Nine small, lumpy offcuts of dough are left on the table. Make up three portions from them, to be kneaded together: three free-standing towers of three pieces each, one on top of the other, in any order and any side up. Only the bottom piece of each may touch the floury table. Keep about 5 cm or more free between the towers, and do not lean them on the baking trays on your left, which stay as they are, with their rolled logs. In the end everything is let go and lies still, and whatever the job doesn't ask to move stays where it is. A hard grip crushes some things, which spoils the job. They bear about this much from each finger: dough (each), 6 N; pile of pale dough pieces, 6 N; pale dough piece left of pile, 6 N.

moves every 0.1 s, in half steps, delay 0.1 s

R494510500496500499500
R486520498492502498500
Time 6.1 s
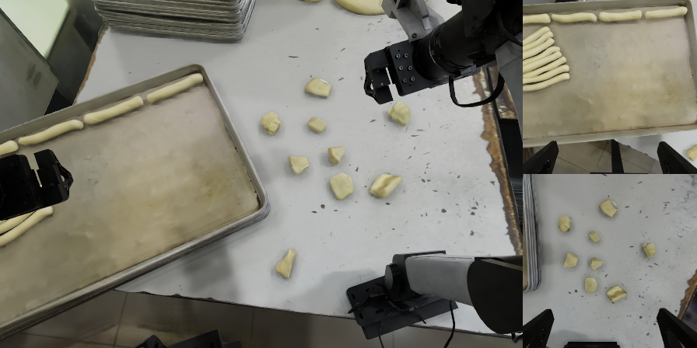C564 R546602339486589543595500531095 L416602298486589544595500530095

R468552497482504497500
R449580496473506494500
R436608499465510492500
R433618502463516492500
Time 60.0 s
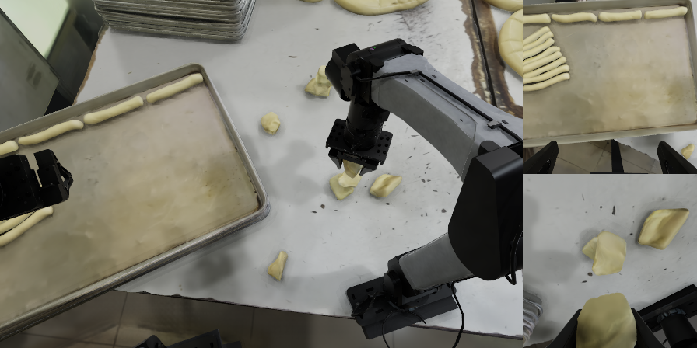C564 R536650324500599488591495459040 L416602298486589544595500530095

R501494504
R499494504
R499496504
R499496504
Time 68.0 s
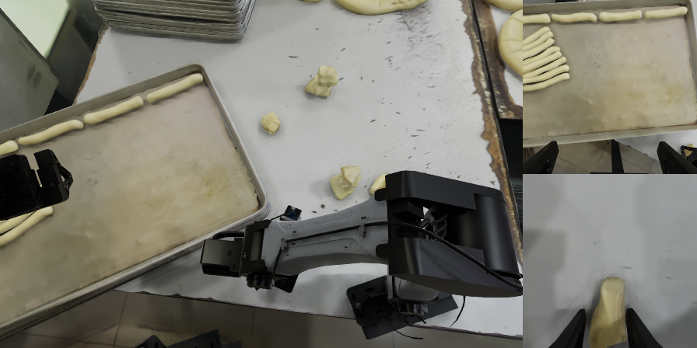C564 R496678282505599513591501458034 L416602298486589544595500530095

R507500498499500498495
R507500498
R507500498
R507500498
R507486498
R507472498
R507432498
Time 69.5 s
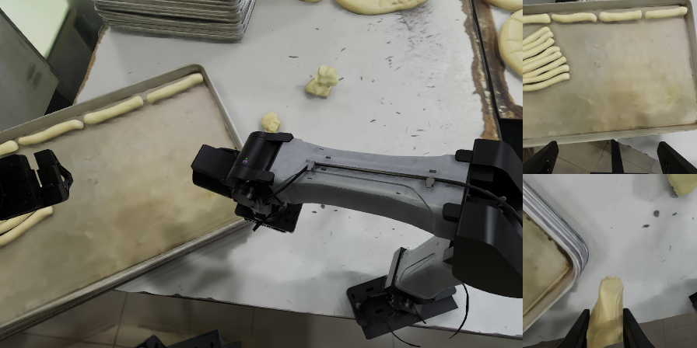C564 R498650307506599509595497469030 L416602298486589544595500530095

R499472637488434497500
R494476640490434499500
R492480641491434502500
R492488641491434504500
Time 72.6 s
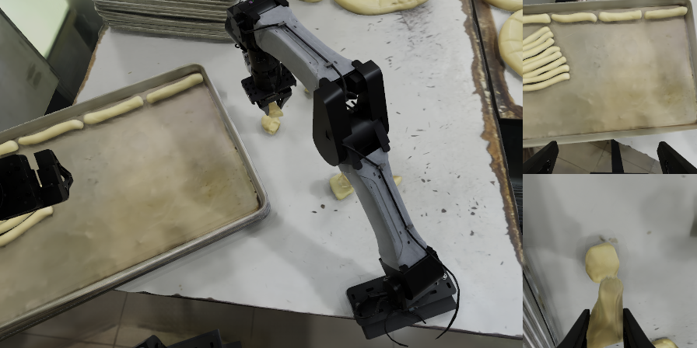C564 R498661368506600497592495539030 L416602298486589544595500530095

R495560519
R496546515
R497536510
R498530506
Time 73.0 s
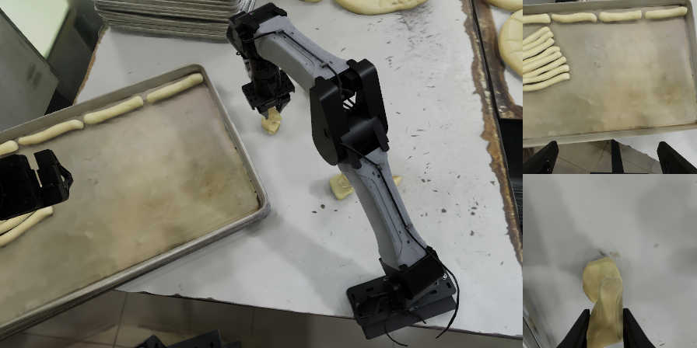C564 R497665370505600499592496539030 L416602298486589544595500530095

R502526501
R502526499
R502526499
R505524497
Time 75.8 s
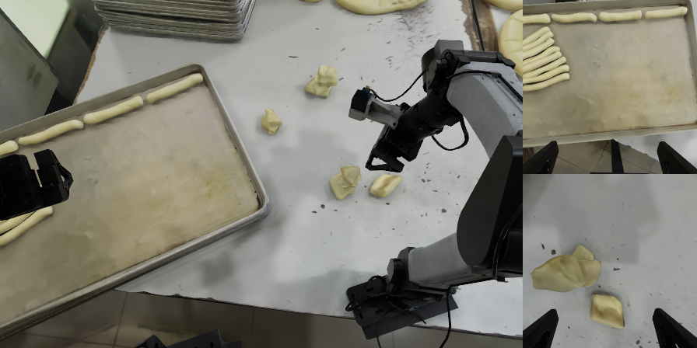C564 R554654331461592507545512588087 L416602298486589544595500530095

R536544454537446523500
R508540473529458516500
R495534488521470512500
R489516501516482509500
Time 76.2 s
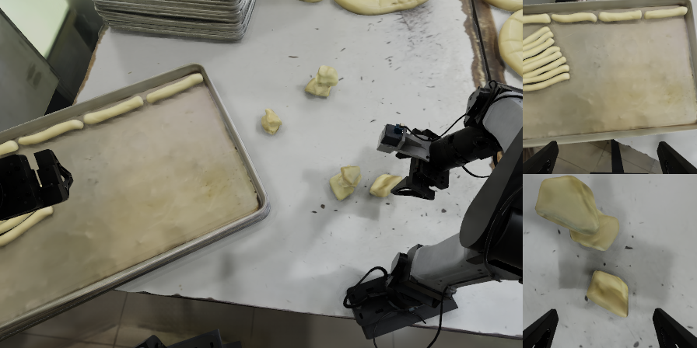C564 R561662325452587509527505596087 L416602298486589544595500530095

R489502503513490506500
R487496501509494507500
R487496496505498505500
R487496496502498507500
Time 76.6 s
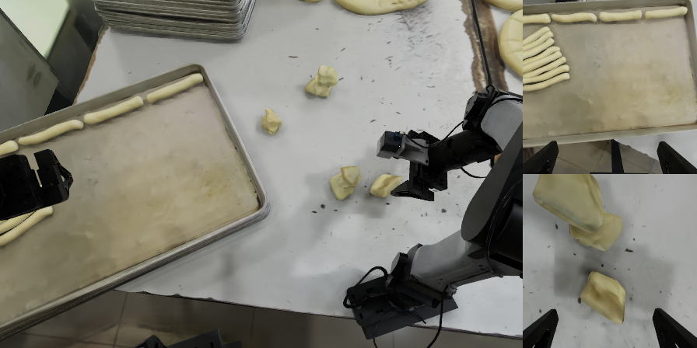C564 R561663326451587510522501598087 L416602298486589544595500530095

R487494494502500507500
R488494497
R491494495
R495494496
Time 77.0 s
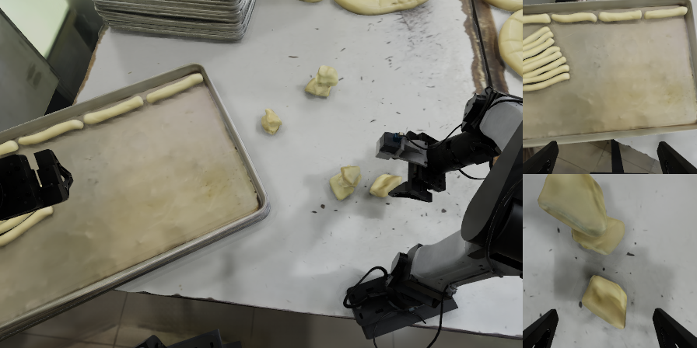C564 R559663325449585511522501598087 L416602298486589544595500530095

R498494499
R499496498
hold
hold
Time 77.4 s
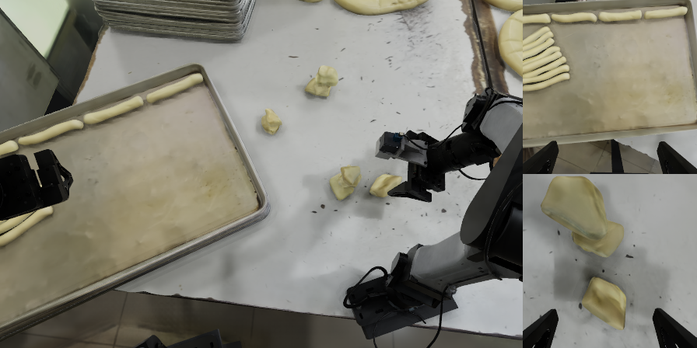C564 R559662326449585512522500598087 L416602298486589544595500530095

hold
R499518498
R498538499
R498566501
R501586511501504498500
R504574516
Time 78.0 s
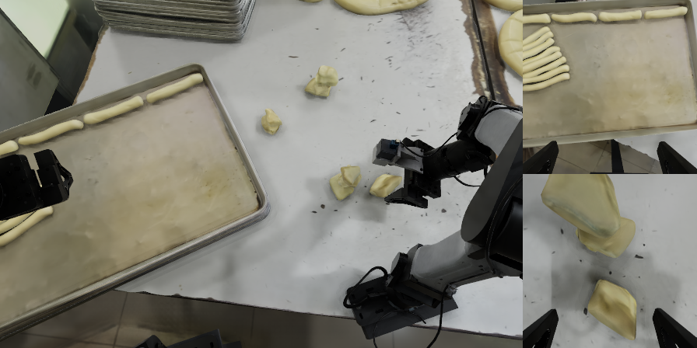C564 R558669323447584509522503598087 L416602298486589544595500530095

R508552523505504495500
R511528526508504494486
R509518521505502495486
R505514512502502499492
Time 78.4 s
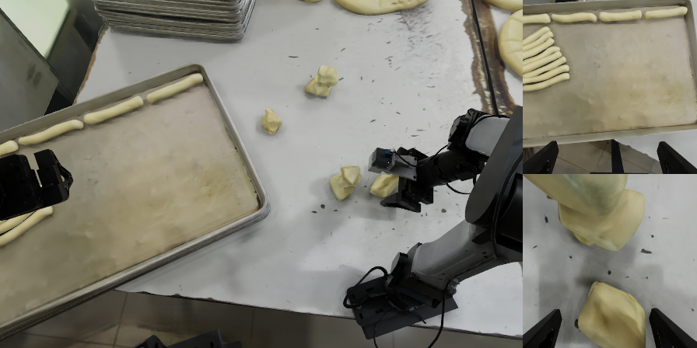C564 R558675324449585512523500597073 L416602298486589544595500530095

R502512509
R500510506
R500510506
R501508504498502499491
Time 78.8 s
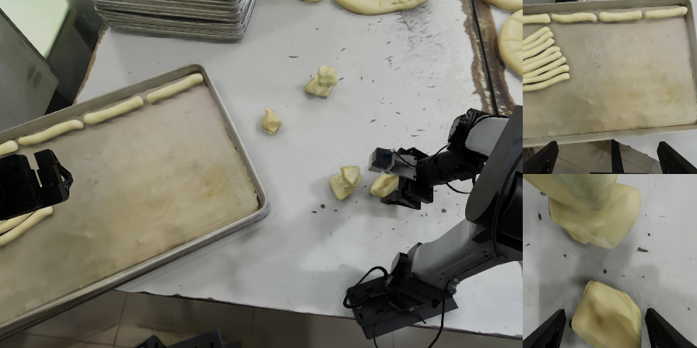C564 R559675325449585512523500597073 L416602298486589544595500530095

R499504504498502499491
R499502502500500500495
hold
hold
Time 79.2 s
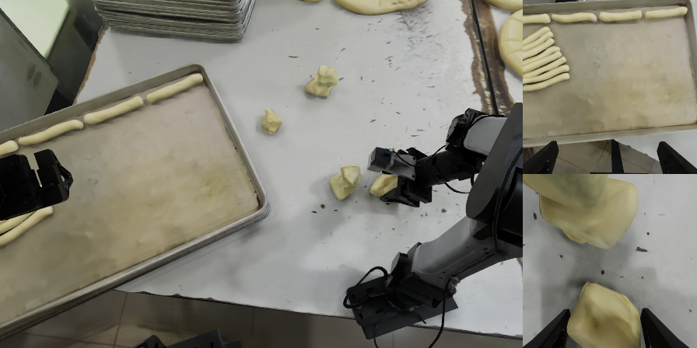C564 R559676326449585512524500597064 L416602298486589544595500530095

hold
R500500500500500500490
R500500500500500500490
R500500500500500500495
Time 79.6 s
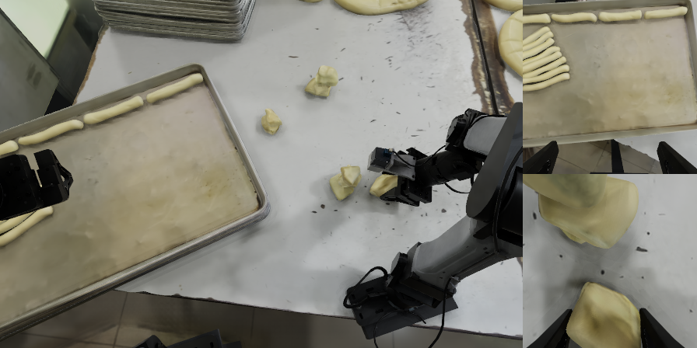C564 R559676326449585512524500597056 L416602298486589544595500530095

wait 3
R500484500
R500468500
R500426500
R499382504
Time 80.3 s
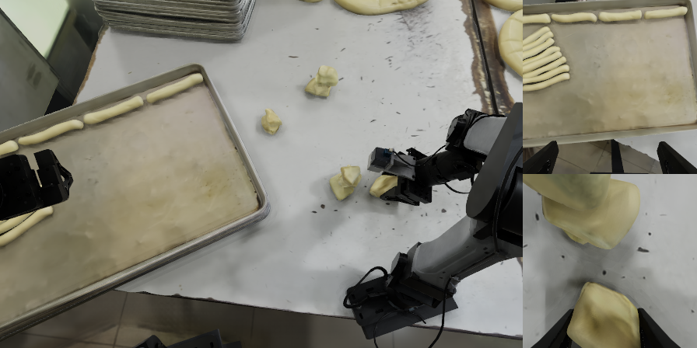C564 R558674325448585511524502597056 L416602298486589544595500530095

R482350520501504498500
R458340524494506498500
R424358533487512503500
R407374542482518503500
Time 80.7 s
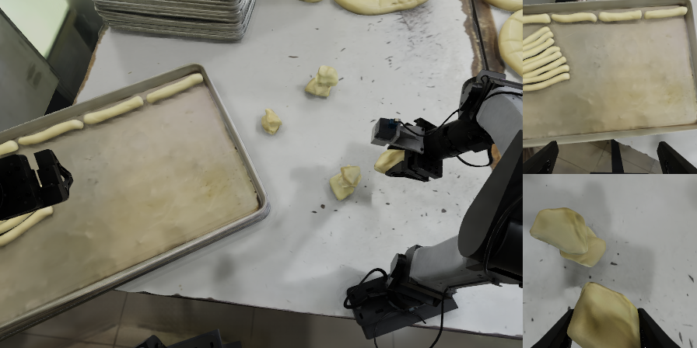C564 R554651333451586515522495597056 L416602298486589544595500530095

R395398556481526501500
R393412570482532499500
R394438582483536495500
R395456593483538493500
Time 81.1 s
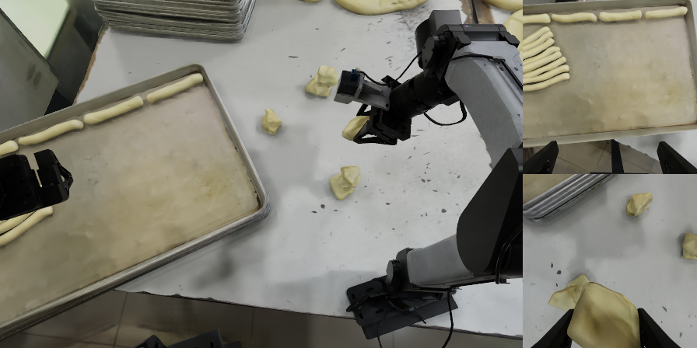C564 R534636344451586512527502596056 L416602298486589544595500530095

R393474601486540492500
R392482611492540492500
R394508610496538491500
R395526608500534492500
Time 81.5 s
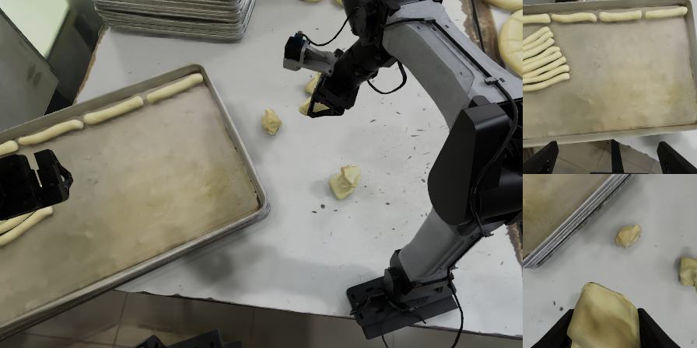C564 R514636357455589508538511592056 L416602298486589544595500530095

R419548587505528495500
R441560571509522496500
R468544553513516499500
R481530545515512500500
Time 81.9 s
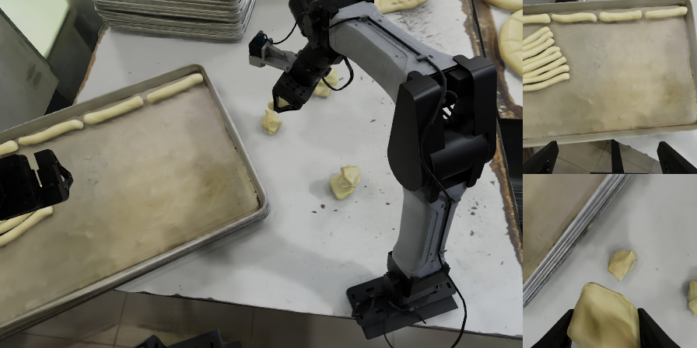C564 R502647364459591508546513588056 L416602298486589544595500530095

R490514537515508500500
R495500532515506500500
R496494528513504499500
R497494524511504499500
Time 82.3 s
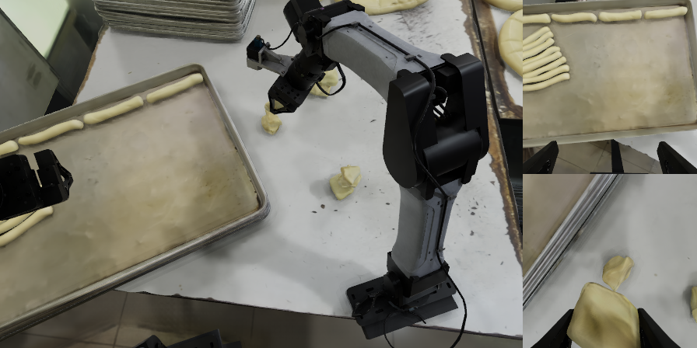C564 R501649366458590511548512587056 L416602298486589544595500530095

R498494522511502499500
R498494522511502499500
R499496518509502498500
R498496514506502500500
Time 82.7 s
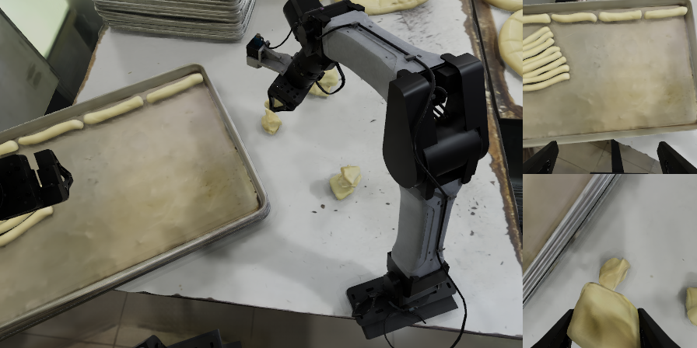C564 R501649368459590514549509587056 L416602298486589544595500530095

R500496508
R499496504
hold
hold
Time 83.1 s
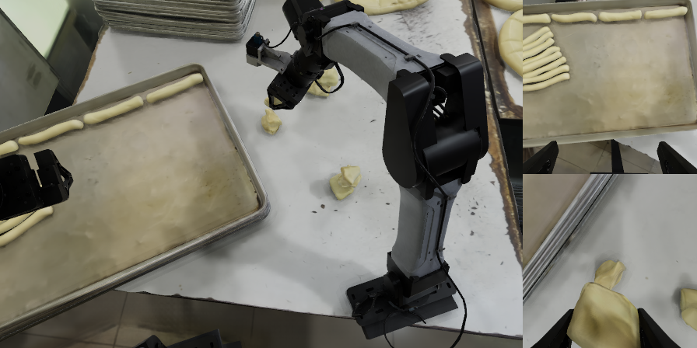C564 R501649369459590516550508586056 L416602298486589544595500530095

hold
R493506502
R484516504
R472540511
R463560514501498498500
R468566512
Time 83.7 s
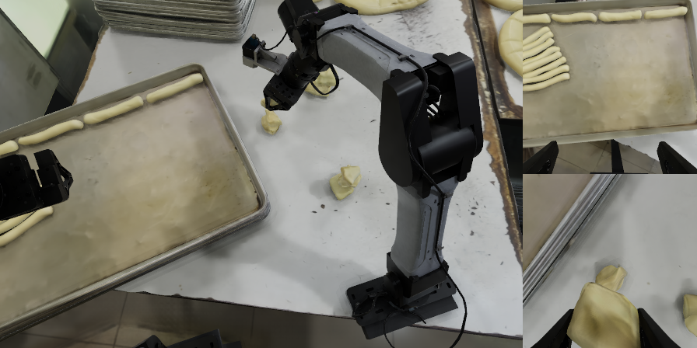C564 R497653370459590515549507587056 L416602298486589544595500530095

R477560508
R490542506
R496528507
R499518504
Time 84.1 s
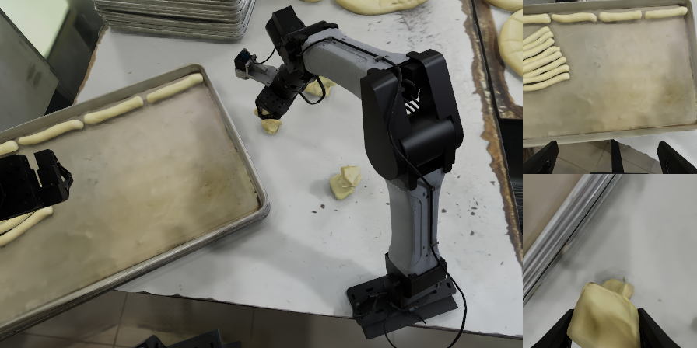C564 R494660371459590515549507587056 L416602298486589544595500530095

R500516500
R502516499
R503514497
R504514495
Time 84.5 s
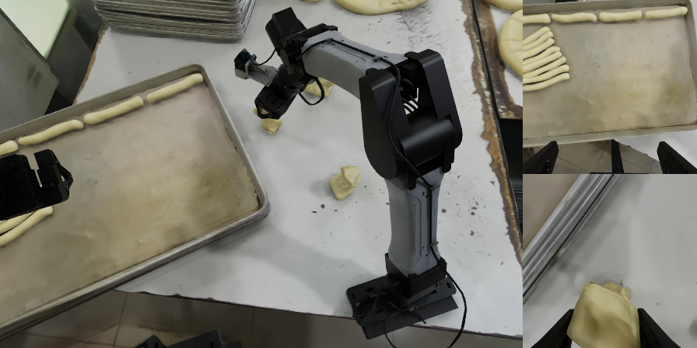C564 R493661372459590517549506587056 L416602298486589544595500530095

R504512495
R504512493
R504510495
R503508497498502499531
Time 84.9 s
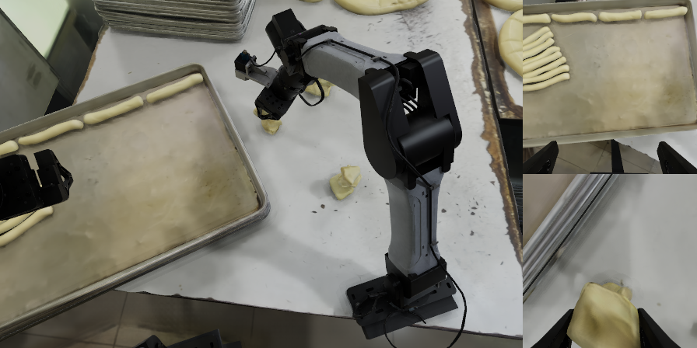C564 R494662371459590516549507587056 L416602298486589544595500530095

R501504498498502499531
R501502498500500500517
hold
hold
